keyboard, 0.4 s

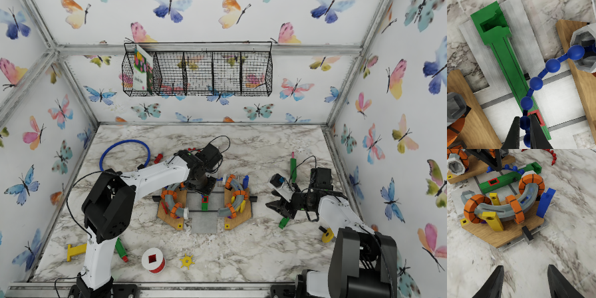R 171 776 405, -67 63 39, 50 0 86, 51. L -74 814 468, 8 97 24, 91 3 -41, 12. Camera 883, 0 78 63, 100 0 0

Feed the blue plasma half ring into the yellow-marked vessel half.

L> d5 w10 e9 x2
